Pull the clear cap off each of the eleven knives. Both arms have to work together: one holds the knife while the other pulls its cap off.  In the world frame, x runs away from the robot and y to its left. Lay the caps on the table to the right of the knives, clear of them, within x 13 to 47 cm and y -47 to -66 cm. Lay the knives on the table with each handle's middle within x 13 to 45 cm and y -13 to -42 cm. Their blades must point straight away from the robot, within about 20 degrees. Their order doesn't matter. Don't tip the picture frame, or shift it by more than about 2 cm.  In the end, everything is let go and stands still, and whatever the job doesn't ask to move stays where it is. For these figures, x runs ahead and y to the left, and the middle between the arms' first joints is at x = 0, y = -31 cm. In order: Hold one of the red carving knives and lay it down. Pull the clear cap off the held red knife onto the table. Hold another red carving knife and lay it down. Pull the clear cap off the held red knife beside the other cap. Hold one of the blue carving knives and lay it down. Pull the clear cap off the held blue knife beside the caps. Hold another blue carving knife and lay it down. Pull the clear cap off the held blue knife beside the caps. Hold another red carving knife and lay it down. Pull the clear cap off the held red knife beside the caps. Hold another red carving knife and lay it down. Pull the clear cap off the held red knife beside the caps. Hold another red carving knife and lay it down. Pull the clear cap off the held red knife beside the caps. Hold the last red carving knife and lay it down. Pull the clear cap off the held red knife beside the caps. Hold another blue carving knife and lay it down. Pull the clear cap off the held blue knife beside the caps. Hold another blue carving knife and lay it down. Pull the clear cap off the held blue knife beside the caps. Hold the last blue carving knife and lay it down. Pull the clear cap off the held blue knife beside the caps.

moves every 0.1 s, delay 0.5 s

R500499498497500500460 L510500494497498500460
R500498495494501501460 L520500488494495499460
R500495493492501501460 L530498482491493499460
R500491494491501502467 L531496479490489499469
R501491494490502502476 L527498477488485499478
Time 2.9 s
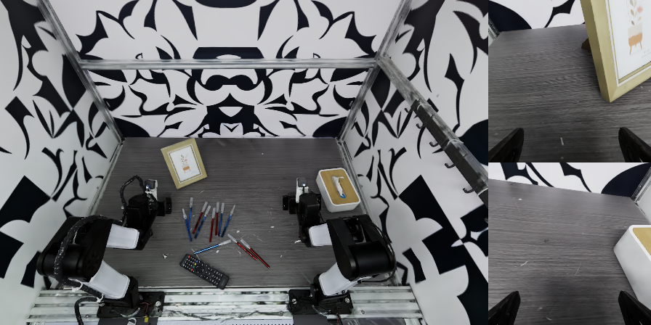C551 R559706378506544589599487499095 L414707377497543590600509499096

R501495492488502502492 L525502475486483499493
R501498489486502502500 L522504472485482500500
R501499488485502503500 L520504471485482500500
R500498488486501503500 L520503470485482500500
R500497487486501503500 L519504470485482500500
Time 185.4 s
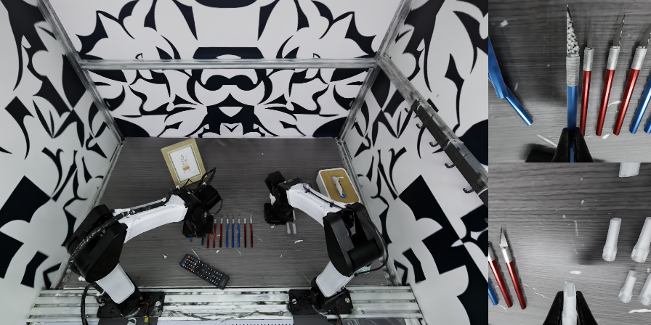C551 R530713346488599500599512501011 L464713335506600501600494502007

R507504498 L486514496497500508494
R506504498 L486513496497500508494
R506506497 L486513496497500508494
R505506497 L486513496497500508494
R505504496 L486513496497500508494
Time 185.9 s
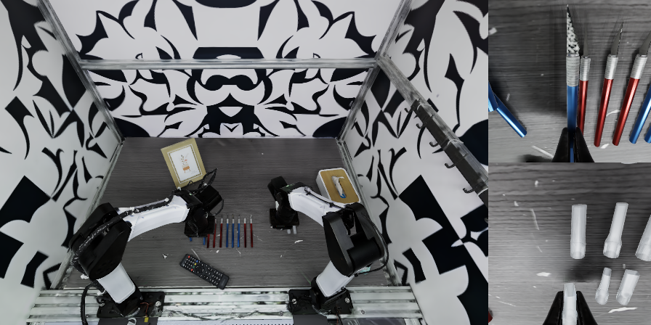C551 R537717344498600499600502501011 L465716337507600503600493501007

R505502496 L486513496497500508494
R506500496 L486513496497500508494
R506500495498500498490 L487511496497500507494
R506500495497500498490 L489507496498500505494
R506500494497501498490 L492503496499500503494
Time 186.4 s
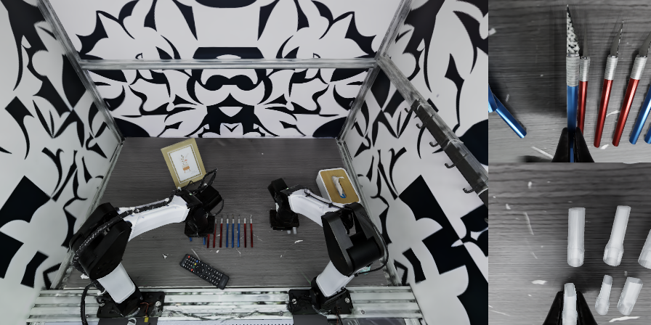C551 R537719344498600501600502501011 L465716337507600503600493501007

R506500494497501498490 L495502497
R506500495497501498490 L496501498
R506500494497501498490 L497500499
R506500494497501498490 L497500498
R506500495498501498490 L497500498
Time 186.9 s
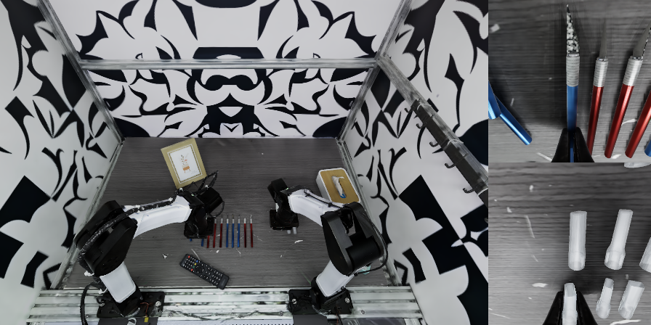C551 R537719345498600501600502502011 L463719336501600501600499502007

R506500495497501498490 L497500498
R506500494497501498490 L497500498
R506499494497501498490 L497500499
R506499494497501498490 L498500499
R506499494497501498490
R506499494497501498490
R506499494497501498490
R505499495497501498490
R504499496
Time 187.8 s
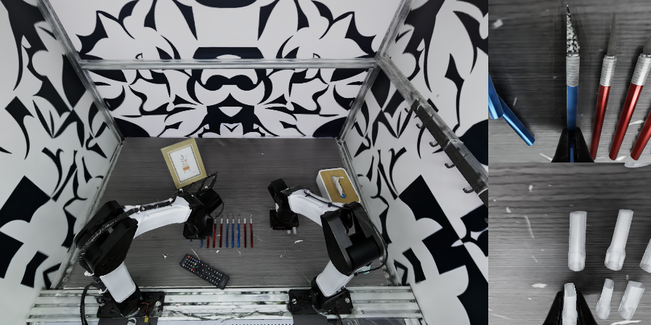C551 R537719345498600501600502502011 L462719336500600501600500502007

R502499497
R502499499
hold
hold
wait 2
R500499500500500500514 L500499500500500500514
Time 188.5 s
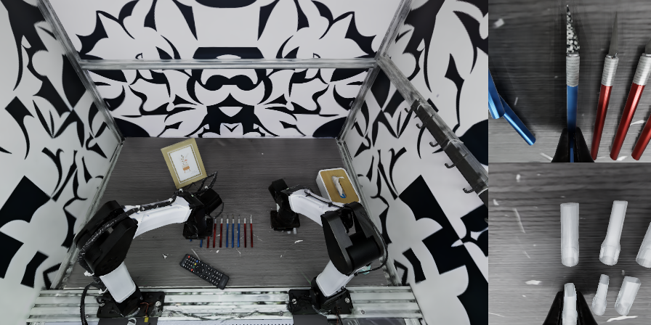C551 R539719343499600499600501501011 L462719336500600500600500502007

R500499500500500500513 L500499500500500500511
R500499501501500500511 L500499500500500500509
hold
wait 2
R499489501 L501489501
R499478501 L501479501
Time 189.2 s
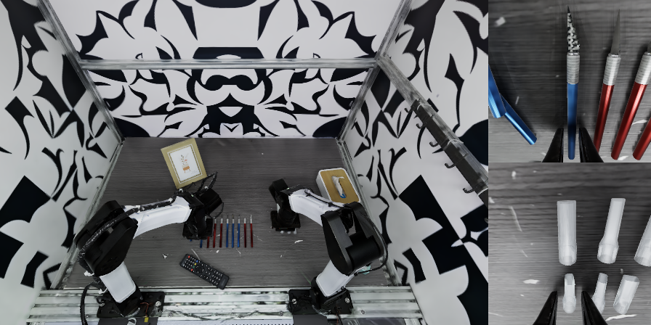C551 R539719343500600499600500501022 L461719335500600500600500502018

R491461503501500504500 L500462505
R483446507502500508500 L499447510
R474450508502500514500 L490454521
R468461504500500517500 L481469527
R471476498497500516500 L478486524
R468479499497500518500 L479495526498502502500
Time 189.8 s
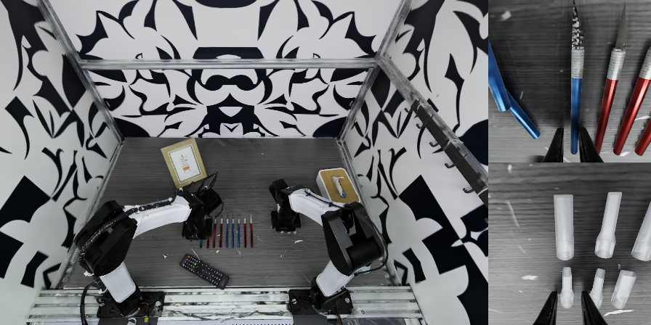C551 R539717343501600497600499501022 L461717335498600499600502501018

R464477502498500519500 L482501529498503501500
R464477505499500519500 L484503530
R463478506500500519500 L487509526
R464480504499500518500 L493512520
R466482504499499516500 L496515517500502499500
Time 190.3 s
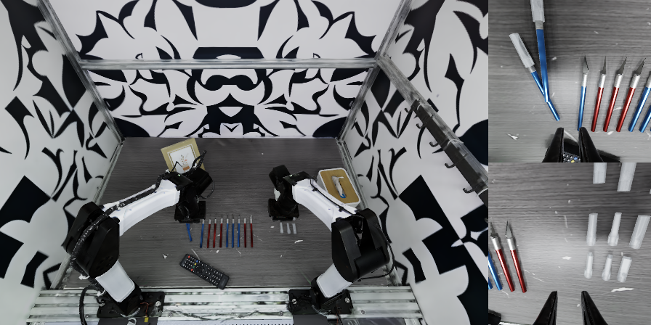C551 R532703347487599500599513501022 L456703345501600502600499505018

R469483506500499515500 L499514517
R475487505500499512500 L501511515
R478489504500499510500 L504509512
R479489505501499510500 L505509508
R478489506501499510500 L505510506
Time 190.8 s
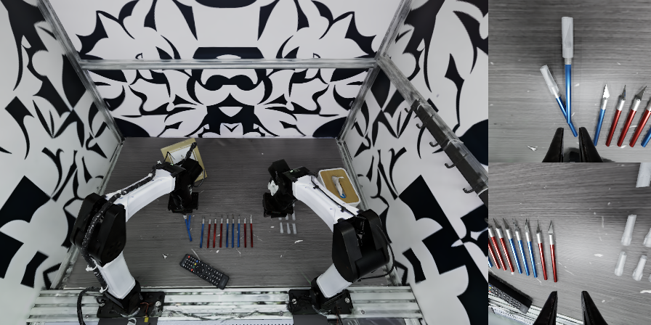C551 R523697348470595499595530499022 L448705354499600499600501504018

R479489507502499510500 L505511505
R479488507502499509500 L504513503
R479488507502499509500 L503514502
R481489506502499508500 L503513501
R484491505501499507500 L503510502
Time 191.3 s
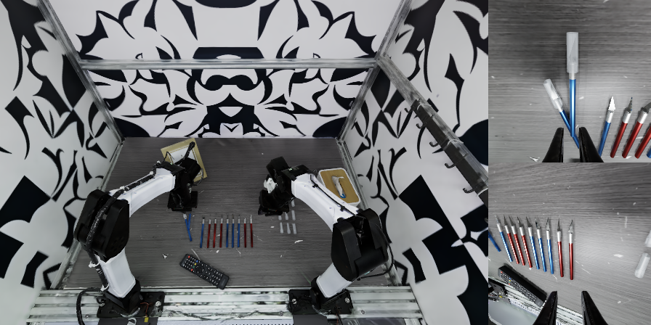C551 R518694348461592498592539499022 L447708357499600500600501504018

R486493504501499506500 L504508502
R487493504501499505500 L503507502
R488493504502499505500 L503507502
R488493504502499505500 L503507502
R488493504502499505500 L503507501
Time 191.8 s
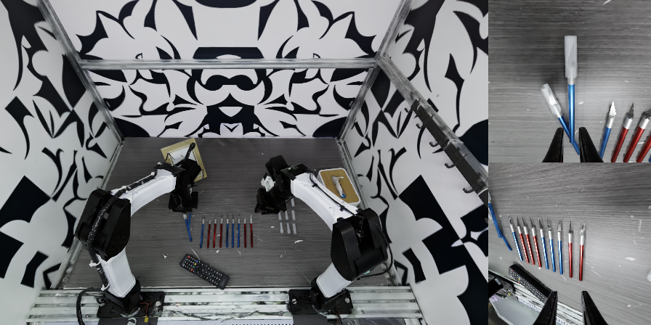C551 R515693349457590498590543498022 L447710357500600501600500503018

R488493504502499505500 L503507501
R489494504502499505500 L503506501
R489494504502499505500 L503505501
R489494503502499505500 L503505501
R489494503501499504500 L503505500
R489494503501499504500 L503505500
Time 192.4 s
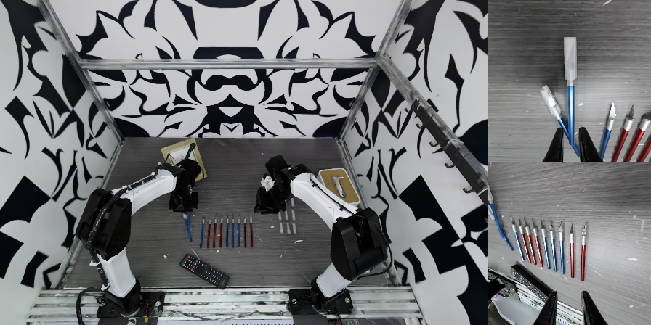C551 R514692349456590498590544498022 L447710358500600501600500503018

R489494503501498504500 L503504500
R489494503501498504500 L503504500
R489494503501498504500 L502504500
R490494502501498504500 L502504500
R490494502501498504500 L503504500
R491494502501499504500 L503504500
R492495501501499504500 L503504500
R493496502501499503500 L503504500
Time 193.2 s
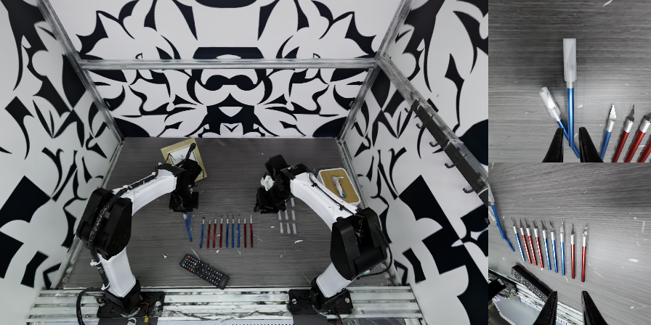C551 R514692350456590498590544498022 L447711358500600501600500503018

R493496502501499503500 L503504500
R493496502502499503500 L502504500
R493496502502499503500 L502503500
R493496502501499503500 L502501499
R493496502501499503500
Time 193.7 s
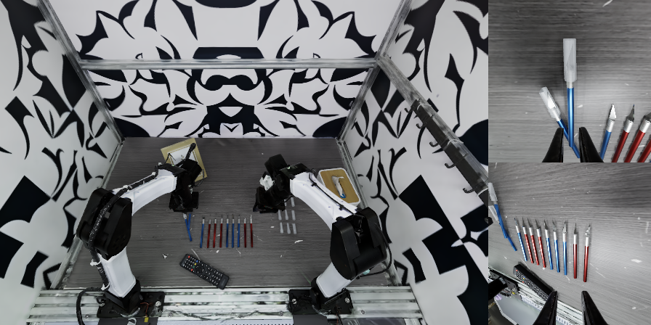C551 R513692350454589498589545498022 L447711358500600501600500503018

R493496502501499503500
R493496502501499503500 L501504499
R493496502501499503500 L501507499
R493496502501499503500 L500508499
R494496502502499502500 L501509500
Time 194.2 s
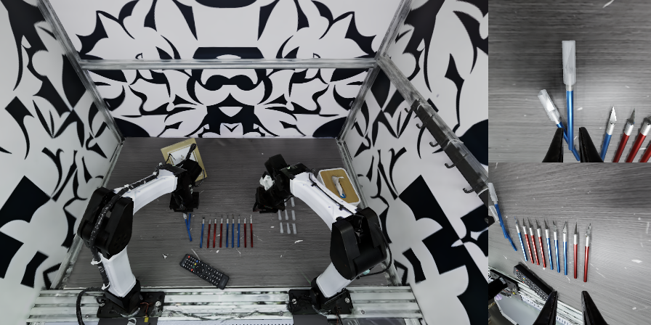C551 R513692350454589498589546498022 L447712358500600501600500503018

R496497502 L501509501
R498498502 L501507501
R499499501 L501508501
R499499501 L501508501
R499499501 L501508501
L501509501
L501509501
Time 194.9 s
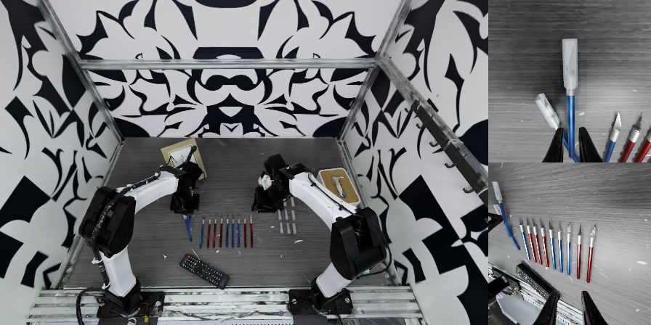C551 R512691350453588498588547500022 L447715358499600501600501503018

L501508501
L501508501
L501508501
L501508501
L501509500
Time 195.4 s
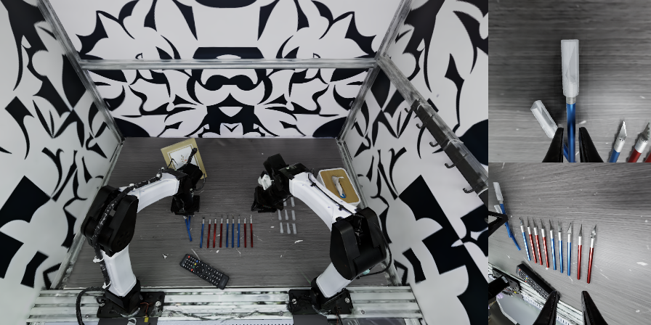C551 R512691350453588499588547500022 L447718358499600501600501503018

L501511500
L500500500
hold
L500499500
hold
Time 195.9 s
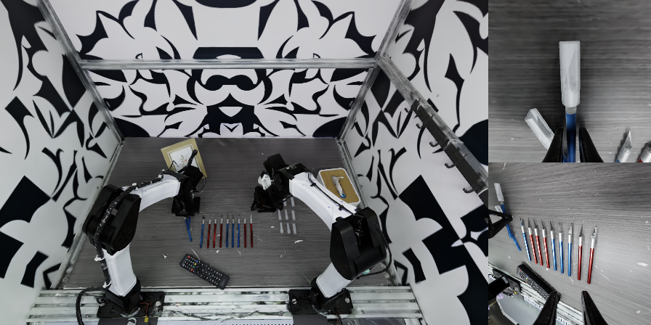C551 R511691350453588499588547500022 L447720358499600501600501503018

R500499500500500500524 L500499501500500500483
R500499500500500500524 L501499501500500500483
R500499500500500500513 L500499501500500500494
L501499501500500500494
L501499501500500500494
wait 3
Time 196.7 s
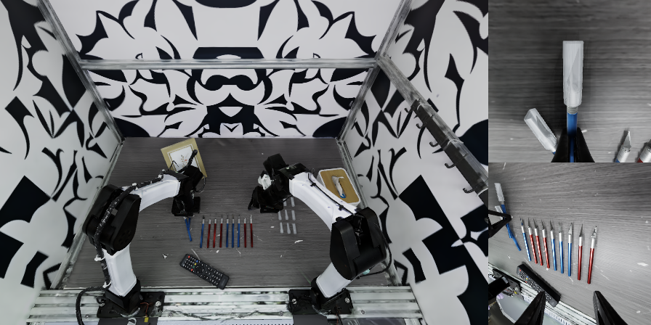C551 R511691350453588499588547500046 L447720358500600501600500503007

L501491501
L501482501
L503467499500500498494
L505455498
L506453496501500497494
L517459488502500491494
L527469478502500485494
L529479476501500485494
L535485473501500482494
L539488476502499480494
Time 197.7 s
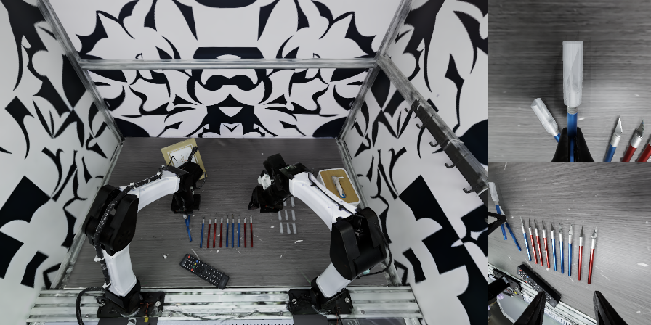C551 R511691351452588499588548500046 L448714358499600499600501503007

L536489480503499481494
R493502499500500504500 L540486482504498479494
R485503498500500508500 L543485483505498477494
R483504498500500509500 L539486485505498480494
R475508497499500513500 L541485484505498478494
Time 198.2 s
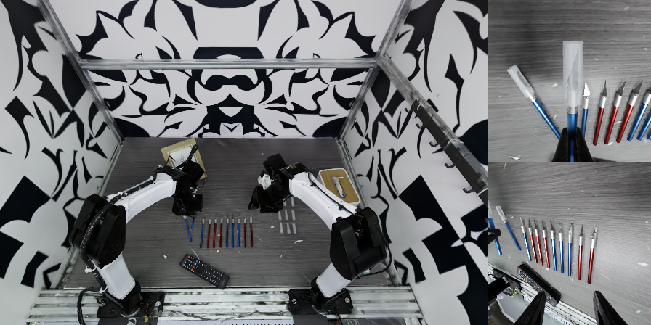C551 R511691350453588499588547500046 L455707351512599499599488502007

R467509497500501517500 L544484484505498477494
R467508498500501517500 L539484486504498478494
R462509499501501518500 L537483489504498480494
R458508503502501520500 L535482493504498481494
R458510502502501519500 L531483494504498483494
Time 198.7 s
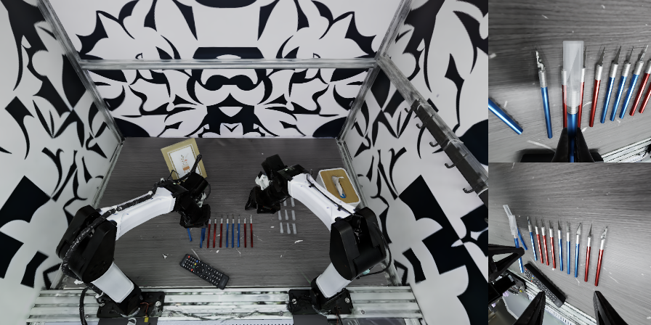C551 R508691350448585498585552500046 L467707341531595500595469502007

R462514503501501515500 L524483496504499486494
R468517506501501510500 L516483501504499489494
R474518506501501507500 L511483503504499491494
R480517505501501505500 L509485502504500493494
R485516504501501503500 L508486501503500493494
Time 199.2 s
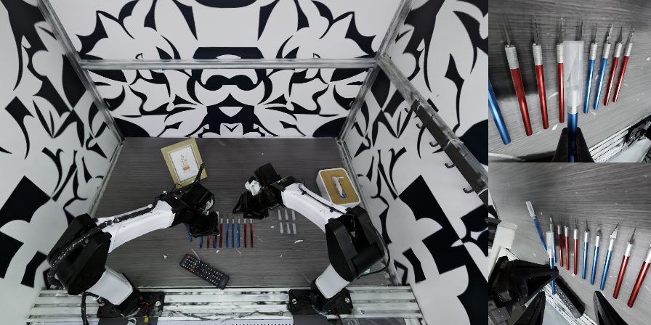C551 R495695347433574498574567499046 L478707335547588502588453503007

R490514503 L507486501503501494494
R493515502 L507487500503501494494
R494515502 L507487501503501494494
R494517501 L507487501503501494494
R494518501 L507487501503501494494
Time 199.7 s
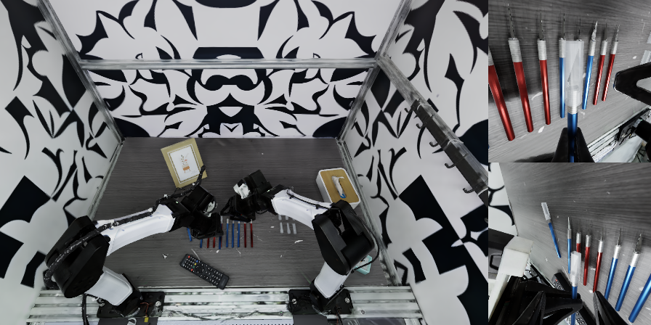C551 R484698348425566498566575500046 L481706334552585504585448504007

R495518501 L506487501503501495494
R497517502 L506487501503501495494
R499515502 L505488501503500495494
R501514503 L505490501502500496494
R502514502 L505491500502500496494
